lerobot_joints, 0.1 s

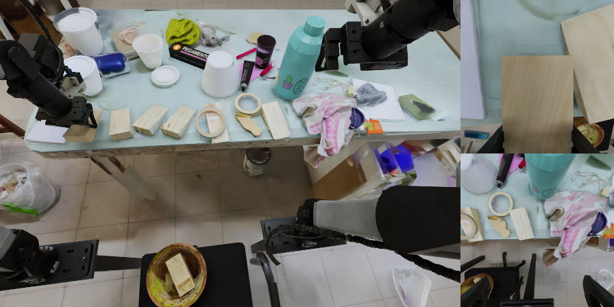R joints -13 77 97 -85 -5 -11, 270 -357 298, 43 -1 -90, -2 -100 0, 93. L joints -7 102 72 -53 2 -2, 342 260 65, 10 -4 -99, -10 -99 3, 57. Camera -43 -80 580, 45 -10 -89, -12 -99 6
{"right_j1.pos": -13.4, "right_j2.pos": 77.3, "right_j3.pos": 97.2, "right_j4.pos": -84.8, "right_j5.pos": -5.3, "right_j6.pos": -10.9, "right_grip.pos": 100, "left_j1.pos": -7.4, "left_j2.pos": 102.4, "left_j3.pos": 72.2, "left_j4.pos": -53.5, "left_j5.pos": 1.6, "left_j6.pos": -2.0, "left_grip.pos": 61}

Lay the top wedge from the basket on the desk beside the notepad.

{"right_j1.pos": -13.4, "right_j2.pos": 77.3, "right_j3.pos": 97.2, "right_j4.pos": -84.8, "right_j5.pos": -5.3, "right_j6.pos": -10.9, "right_grip.pos": 100, "left_j1.pos": -7.6, "left_j2.pos": 103.6, "left_j3.pos": 69.5, "left_j4.pos": -46.6, "left_j5.pos": -1.3, "left_j6.pos": -7.8, "left_grip.pos": 45}
